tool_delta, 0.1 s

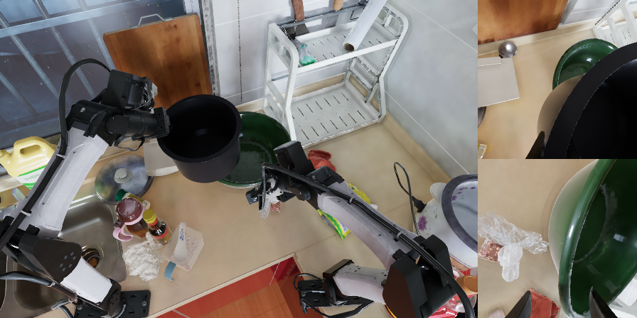R 90 732 412, -30 81 51, -40 -59 70, 50. L -200 577 489, 31 77 56, 94 -35 -4, 14. Camera 875, -1 83 55, 100 1 0

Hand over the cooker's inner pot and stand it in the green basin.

R506517466496500498499 L508516512509512486486
